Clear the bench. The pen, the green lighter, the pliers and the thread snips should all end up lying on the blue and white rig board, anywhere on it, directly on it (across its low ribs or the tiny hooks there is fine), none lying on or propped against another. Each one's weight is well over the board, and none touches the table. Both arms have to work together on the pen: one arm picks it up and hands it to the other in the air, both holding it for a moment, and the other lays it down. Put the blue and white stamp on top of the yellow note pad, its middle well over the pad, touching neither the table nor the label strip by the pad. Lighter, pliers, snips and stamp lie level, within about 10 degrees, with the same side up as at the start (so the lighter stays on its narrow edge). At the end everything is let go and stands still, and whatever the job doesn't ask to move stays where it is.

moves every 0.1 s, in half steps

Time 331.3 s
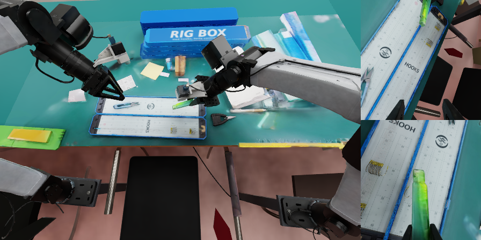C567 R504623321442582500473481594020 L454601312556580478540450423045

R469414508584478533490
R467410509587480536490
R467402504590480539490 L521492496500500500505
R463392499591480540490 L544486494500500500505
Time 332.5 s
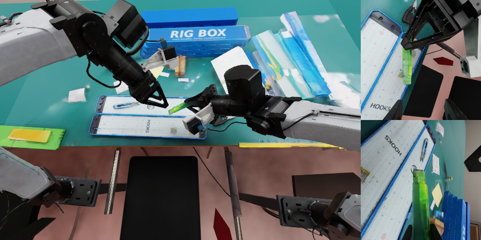C567 R500609313422552534469420552020 L487598304556578473535448422049

R490456498511500512490 L538556514503488503500
R489456497510498510490 L531548515504490504500
R489454497510498510490 L518530516506490503500
R487454498510498510490 L508520517506492503500
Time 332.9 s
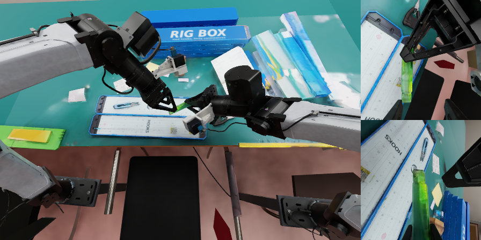C567 R500610313422552534470420552020 L492604304556579474538448423049

R487454498510498510490 L501516516504492502500
R487454498510498510490 L500514514504494502500
R487454498510498510490 L498516513503494503500
R487452498510498510490 L497514511503494503500
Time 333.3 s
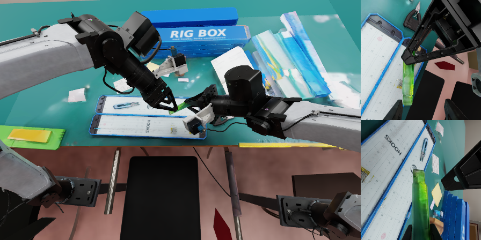C567 R500609313422552534470420551020 L493604304557579475538448423049

R487456498510500510490 L497514511503494503500
R489464500508500509490 L497514511503494503500
R492474500506500506490 L496516510503494503500
R496482501504500504490 L496516510504494504500
